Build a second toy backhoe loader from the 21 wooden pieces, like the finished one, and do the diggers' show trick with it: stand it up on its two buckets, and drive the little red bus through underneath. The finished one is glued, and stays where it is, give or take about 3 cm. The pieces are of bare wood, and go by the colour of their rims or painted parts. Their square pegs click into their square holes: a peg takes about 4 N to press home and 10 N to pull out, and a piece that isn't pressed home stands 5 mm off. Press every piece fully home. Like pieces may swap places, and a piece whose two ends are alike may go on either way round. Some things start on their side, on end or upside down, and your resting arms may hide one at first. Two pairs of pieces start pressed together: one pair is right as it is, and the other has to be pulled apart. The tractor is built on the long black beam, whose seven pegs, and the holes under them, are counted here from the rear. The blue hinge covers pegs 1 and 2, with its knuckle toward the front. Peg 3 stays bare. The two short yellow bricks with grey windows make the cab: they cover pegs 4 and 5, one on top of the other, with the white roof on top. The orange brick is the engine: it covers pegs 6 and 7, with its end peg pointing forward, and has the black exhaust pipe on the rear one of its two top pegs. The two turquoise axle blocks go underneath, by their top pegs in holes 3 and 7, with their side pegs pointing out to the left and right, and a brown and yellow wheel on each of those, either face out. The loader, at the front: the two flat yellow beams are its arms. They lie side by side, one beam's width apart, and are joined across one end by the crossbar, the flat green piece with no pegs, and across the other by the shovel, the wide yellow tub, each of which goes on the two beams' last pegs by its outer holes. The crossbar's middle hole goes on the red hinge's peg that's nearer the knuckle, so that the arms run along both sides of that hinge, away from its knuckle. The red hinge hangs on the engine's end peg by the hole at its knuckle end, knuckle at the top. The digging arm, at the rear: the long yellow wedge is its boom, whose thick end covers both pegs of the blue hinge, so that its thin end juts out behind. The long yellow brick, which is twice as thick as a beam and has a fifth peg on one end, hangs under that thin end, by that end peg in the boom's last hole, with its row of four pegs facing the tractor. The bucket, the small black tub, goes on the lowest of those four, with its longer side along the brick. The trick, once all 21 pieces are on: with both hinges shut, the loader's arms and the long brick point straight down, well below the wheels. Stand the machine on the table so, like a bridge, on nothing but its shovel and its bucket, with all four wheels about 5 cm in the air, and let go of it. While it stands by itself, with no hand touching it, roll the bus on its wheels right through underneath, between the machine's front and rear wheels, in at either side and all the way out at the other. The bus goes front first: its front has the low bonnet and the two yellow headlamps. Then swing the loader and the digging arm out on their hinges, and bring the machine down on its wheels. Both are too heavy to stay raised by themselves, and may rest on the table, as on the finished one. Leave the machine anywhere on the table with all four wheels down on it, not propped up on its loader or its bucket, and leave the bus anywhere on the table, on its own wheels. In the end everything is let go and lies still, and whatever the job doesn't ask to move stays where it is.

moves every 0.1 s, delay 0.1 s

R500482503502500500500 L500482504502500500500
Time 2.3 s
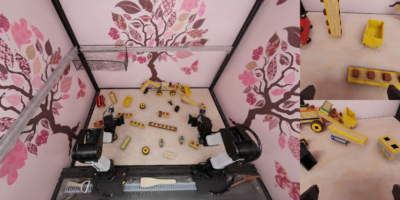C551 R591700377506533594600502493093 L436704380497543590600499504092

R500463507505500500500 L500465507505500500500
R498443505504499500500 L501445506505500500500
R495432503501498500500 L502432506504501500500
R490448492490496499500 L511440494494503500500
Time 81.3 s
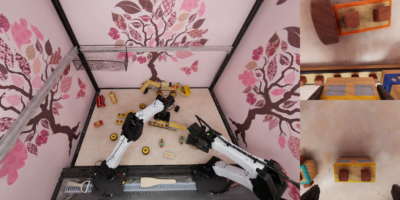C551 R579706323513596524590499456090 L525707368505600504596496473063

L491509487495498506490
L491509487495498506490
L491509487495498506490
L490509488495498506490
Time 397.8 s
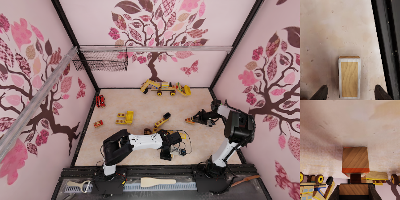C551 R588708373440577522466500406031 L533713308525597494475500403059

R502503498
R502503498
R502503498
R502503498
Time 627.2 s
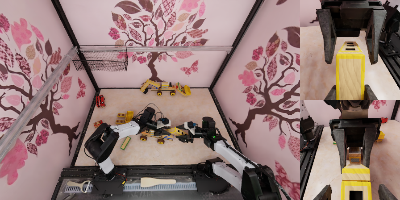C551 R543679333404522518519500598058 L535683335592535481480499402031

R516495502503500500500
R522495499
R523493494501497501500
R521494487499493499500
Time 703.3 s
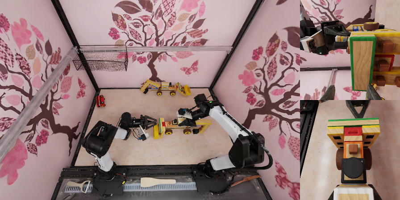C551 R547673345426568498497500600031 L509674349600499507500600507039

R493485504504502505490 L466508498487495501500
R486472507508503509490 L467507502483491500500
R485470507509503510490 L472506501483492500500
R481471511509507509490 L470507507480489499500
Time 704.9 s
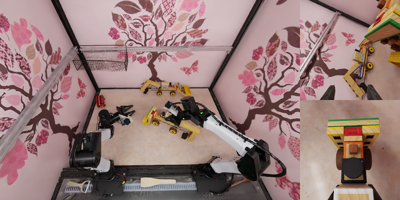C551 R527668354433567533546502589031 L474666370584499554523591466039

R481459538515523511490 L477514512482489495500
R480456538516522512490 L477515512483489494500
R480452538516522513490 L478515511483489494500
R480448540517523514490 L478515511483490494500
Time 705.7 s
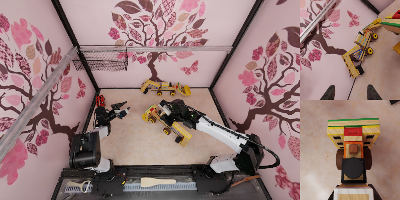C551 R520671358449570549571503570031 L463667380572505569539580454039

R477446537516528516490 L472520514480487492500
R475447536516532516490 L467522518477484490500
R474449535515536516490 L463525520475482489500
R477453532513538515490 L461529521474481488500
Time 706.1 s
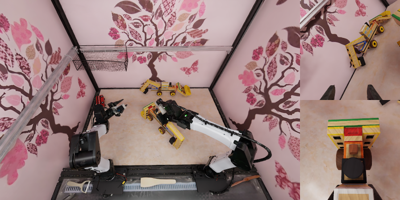C551 R513670360458570558582503557031 L455667386563509577551571451039

R482457530512541514490 L461532520473481488500
R486459528512542513490 L461534519473481487500
R489463525513542512490 L461534517474481487500
R491468522513542510490 L461535515474480487500
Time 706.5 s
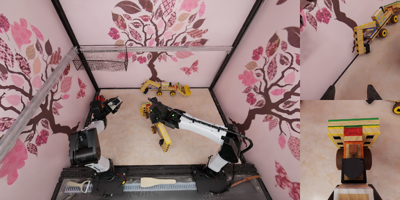C551 R506671361473571564594504535031 L446669393551517584564558449039

R494471520514539509490 L461536514474480487500
R497473518514537507490 L461536513475480487500
R501475517515532506490 L461537511475480487500
R503476518516528505490 L461539509475480487500
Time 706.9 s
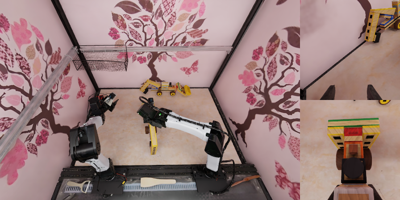C551 R500673362491573567599504509031 L436674400538527588579541454039

R507486516516522503490 L462539507475480487500
R509496514514518500490 L463540505476479487500
R509498514514513499490 L464540503476479487500
R507500514513510498490 L464541501476479487500
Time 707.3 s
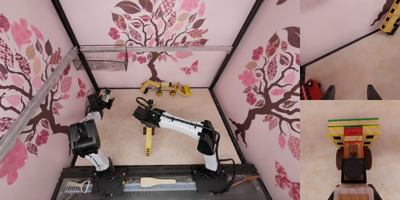C551 R501679361501576566600503494031 L425680406523541588591522466039

R507499514513508498490 L464540499476479487500
R504499514513507498490 L465541497476479487500
R505504513511507497490 L466542495476479488500
R506508512509506497490 L467542493476479488500
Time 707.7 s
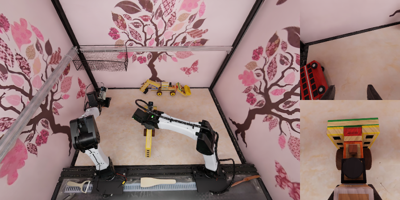C551 R501681360503575566600501494031 L416686411511553584598508482039

R505506511509506497490 L468544489475479488500
R505505512508506498490 L469544486474478488500
R506504512508506498490 L471545483474478488500
R506504512508506498490 L473545481474479488500
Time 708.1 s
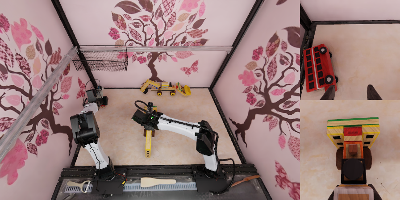C551 R501682360503574567600501494031 L408692413501566575600497501039

R506504512508506498490 L481539479479484490500
R506503511507506498490 L483538477480486491500
R506503510507505497490 L485535477481487492500
R506502508505504497490 L485533480481487493500
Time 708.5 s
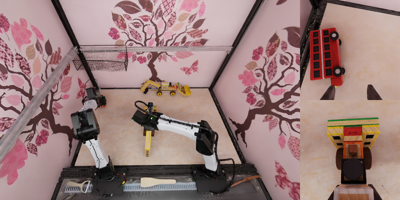C551 R501682361504572569600502492031 L403698412496576565598491517039

R506501506504503497490 L487530480484490494500
R506499504502502497490 L491529480486493495500
R506498502501502498490 L494529481487495495500
R505498502 L495528484489496496500
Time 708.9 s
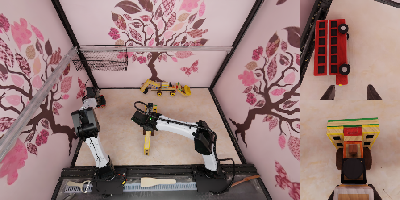C551 R501683363506570571599501490031 L401702412493581559596490525039

R505498501 L496528486490497496500
R504498501 L497527486490497497500
R504498501 L497524486491498497500
R503498501 L498521486492499497500
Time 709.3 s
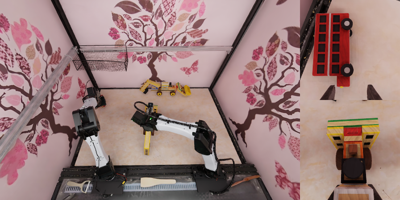C551 R501683363507569572599501489031 L400705412493582556595489528039

R503498501 L498518485492499497500
R502498501 L498518485492500497500
R501498500 L498518485492500498500
R499498500 L499518484492500498500
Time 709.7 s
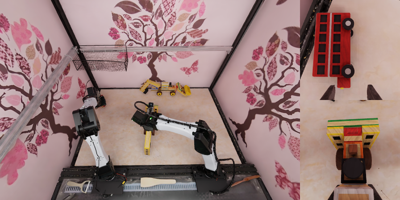C551 R502683363509569571599500488031 L400705412493583555595489528039

R498498499 L499517486493500498500
R497498499 L498513489495500498500
R497498499 L499509492497500499500
R498498499 L501506494
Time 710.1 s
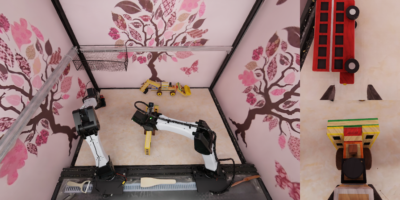C551 R503683363509570571599499488031 L399708409494586551595489530039

R498498499 L503504496
R498498499 L503502498
R498498499 L502499501
R498499500 L501497502
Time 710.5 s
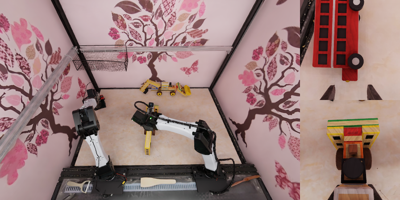C551 R503683363509570571599499488031 L399710408494587550595489530039

R498498500 L501497502
R498498500 L501497502
R498499500 L501498502
R498498500 L500498501
R498498500 L500498501
R498498500 L500498501
R498499500 L500497501
R498499500 L500497501
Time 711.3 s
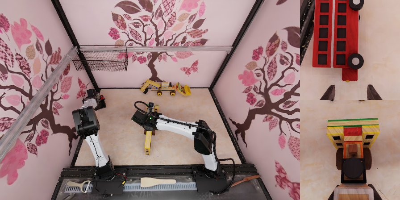C551 R503683363509570571599499488031 L399710408494586550595489530039

R498499500501499501529 L499502503
R498499500501499501529 L497506504502500500500
R498499500501499501520 L497508512503501500500
L498511518503501500500
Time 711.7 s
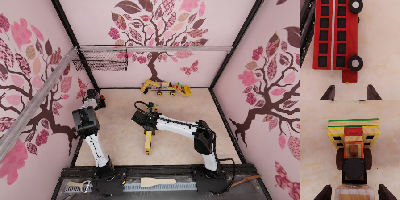C551 R502683363509569571599499489058 L399710409494585552595489529039

R497489495501500502500 L499515516
R496479490501501503500 L498515514
R497475485501501503500 L498510508500500500500
R498476480 L499508505
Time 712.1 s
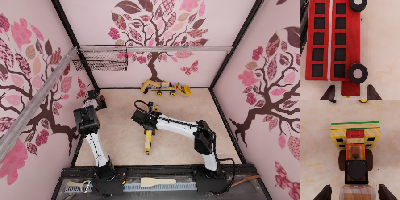C551 R501679363507569572599502489058 L399715411494586551595489529039

R502482476 L499506504
R504484475499501498500 L499505505
R505483475499502498500 L500507503
R506481474499502498500 L500507503
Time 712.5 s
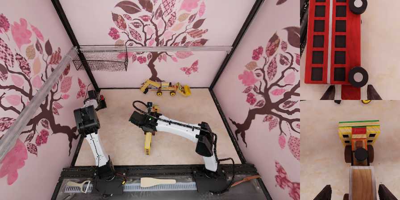C551 R499675357506569572599502490058 L398715411494585552595489529039

R507486480500503498500 L500508502
R508488482500503497500 L500508502
R508489484500503497500 L500507502
R507489485500502498500 L500502503
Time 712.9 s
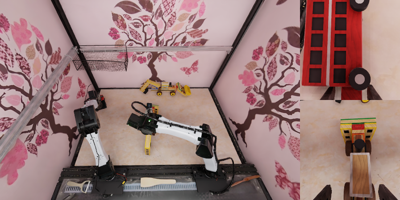C551 R499669351506570571599502489058 L399718411495586551595489529039

R506492485500502497500 L500498504
R506497488500502497500 L499495504
R506496490500502497500 L500496503
R505498491500502497500 L500498502
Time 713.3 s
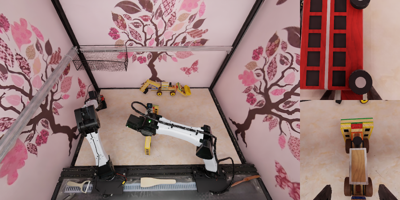C551 R499666348506570571599502489058 L398717412494585552595489529039

R505498490500501497500
R504498489501501497500
R504500490500501496500
R504500493501502497500 L499500499499500500470
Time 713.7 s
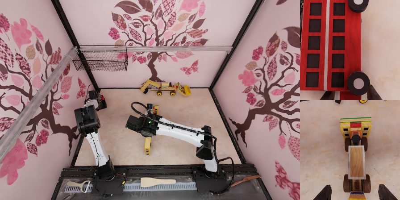C551 R500665346507570571599501490058 L399717412494585552595489529039

R504501496501502497500 L499501499499500500470
R504505497501502497500 L500501499499500500483
R503505497500501496500 L500501499499500500488
R502505497500501497500 L499501499499500500488
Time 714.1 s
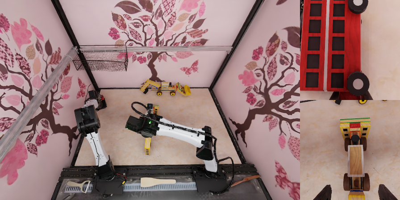C551 R500663345507570571599501489058 L399717412494585552595489529022

R502505497500501497500 L499501499499500500488
R500506499 L500501499
R500506500 L500502499
R499505501 L499501499
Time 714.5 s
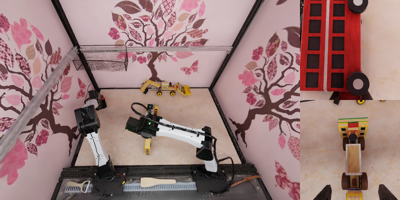C551 R501664345509570571599500488058 L399717412495585552595489529022

R499503500 L500501499
hold
L500501499
L499501499
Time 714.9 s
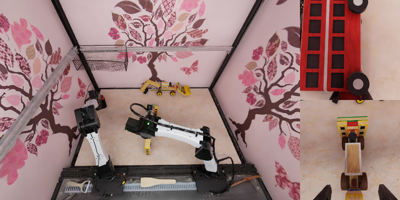C551 R500665345510570571599499488058 L399717412494586551595489529022

L500502499
L500501499
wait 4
L501486502502500501490
L502472505505500502490
L503458508507500502490
L511449500507504503490
L518440492507508503490
L518441493509509503490
L520444488511514504490
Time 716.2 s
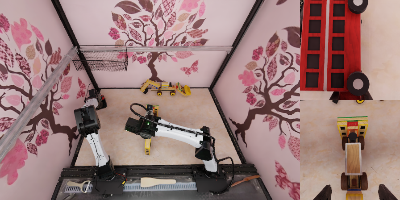C551 R500665345510570571599499488058 L402710409495586550596490526022

L522453483512520503490
L528459477512525504490
L531456479514528504490
L533452481516529505490
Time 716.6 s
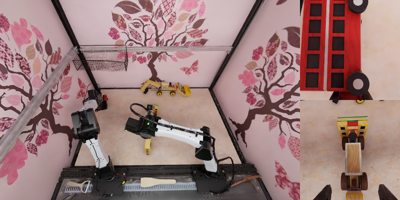C551 R500665345510570571599499488058 L409705400504586551599491508022

L533449483518530505490
R490491504497497506505 L534451481519530505490
R481483509493495512505 L535453479519530504490
R472478512489491517500 L536456478519530504490
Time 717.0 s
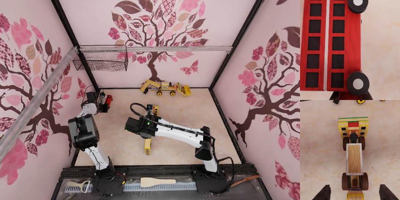C551 R499663345507570571599501489062 L417698393513582555599494485022

R469481514485488518500 L537456477519530504490
R470485513484483516500 L538458476519530504490
R468487511484480515500 L540459475519530503490
R475493504488482510500 L532466483516524501490
